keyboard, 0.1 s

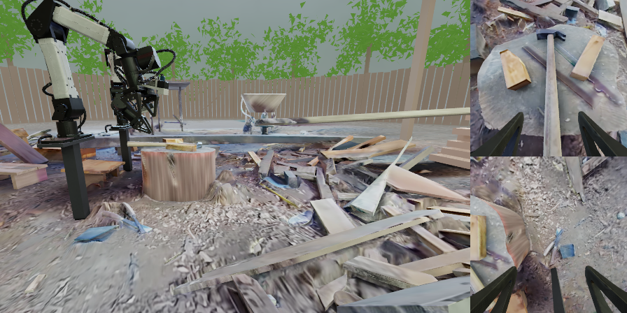R -323 22 809, 27 96 -8, -18 -3 -98, 92. L -436 116 1115, 69 70 18, 25 -1 -97, 73. Camera 404, 0 22 98, 100 0 0

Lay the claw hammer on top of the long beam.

R> a1 r1 s3 L> x1
